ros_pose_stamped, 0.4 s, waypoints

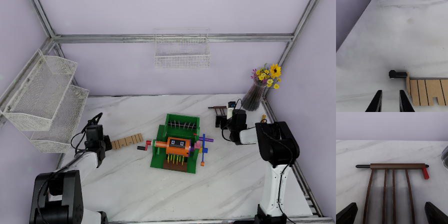R 544 -282 32, 87 1 -49, 2 -100 1, 92. L 372 368 82, 67 26 -69, 33 -94 -3, 25. Camera -116 60 878, 64 -2 -77, -2 -100 0
right_pose: {position: {x: 0.5440, y: -0.2817, z: 0.0321}, orientation: {x: 0.862, y: 0.012, z: 0.507, w: 0.001}}
right_gripper: {position: 0.0924}
left_pose: {position: {x: 0.3720, y: 0.3679, z: 0.0823}, orientation: {x: -0.907, y: -0.151, z: -0.385, w: 0.079}}
left_gripper: {position: 0.0250}

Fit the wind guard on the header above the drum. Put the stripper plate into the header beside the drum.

right_pose: {position: {x: 0.5639, y: -0.2796, z: 0.0197}, orientation: {x: 0.862, y: 0.011, z: 0.507, w: -0.002}}
right_gripper: {position: 0.0936}
left_pose: {position: {x: 0.3905, y: 0.3721, z: 0.0652}, orientation: {x: -0.907, y: -0.150, z: -0.385, w: 0.080}}
left_gripper: {position: 0.0260}
